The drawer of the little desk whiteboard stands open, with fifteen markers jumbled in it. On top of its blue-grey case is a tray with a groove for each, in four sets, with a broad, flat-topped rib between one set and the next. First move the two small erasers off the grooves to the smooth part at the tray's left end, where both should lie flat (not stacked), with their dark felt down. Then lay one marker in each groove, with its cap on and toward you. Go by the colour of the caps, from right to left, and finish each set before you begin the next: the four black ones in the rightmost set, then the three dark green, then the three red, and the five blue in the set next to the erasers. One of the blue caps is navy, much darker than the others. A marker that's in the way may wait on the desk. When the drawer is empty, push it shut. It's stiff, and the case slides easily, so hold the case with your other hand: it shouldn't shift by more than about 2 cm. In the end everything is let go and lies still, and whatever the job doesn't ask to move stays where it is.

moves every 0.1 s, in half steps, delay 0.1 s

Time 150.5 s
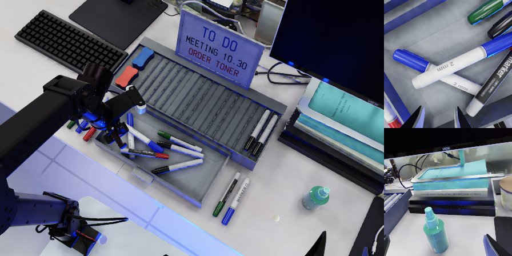C564 R578681273530508595593517469088 L455704343523596514552500415028

L551498460500512500500
L563496453499516498500
L541498471500510500500
L540498473500510500500
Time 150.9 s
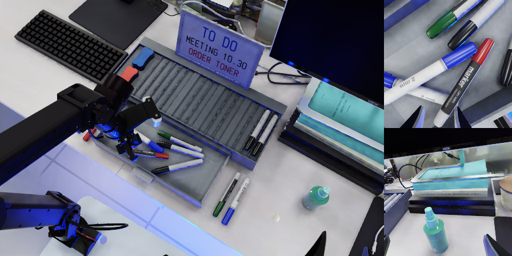C564 R578681273530508595593517469088 L465703335525596511543500409028

L550496466500512500500
L561496457499514498500
L541496475500508500500
L535496481502506499500
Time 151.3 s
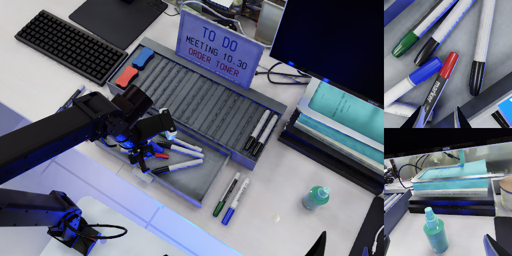C564 R578681273530508595593517469088 L474703328526596509534499406028

L535496481502508499500
L536494478501508497500
L530496484502506499500
L522496490
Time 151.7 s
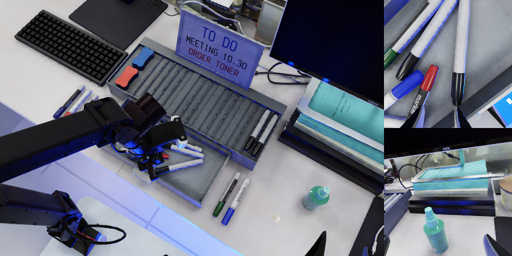C564 R578681273530508595593517469088 L479703324526596508529500404028

L518496492500504500500
L517496493
L516496491500504500500
L514498492
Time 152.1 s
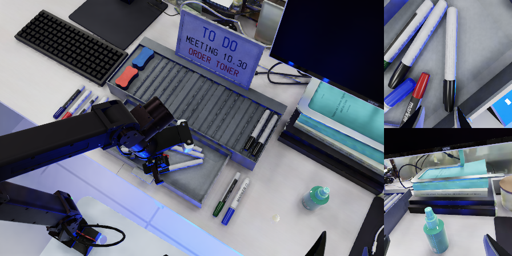C564 R578681273530508595593517469088 L482703323526596507527500404028

L515496494502502499500
L515496494502502499500
L512496498
L507498501
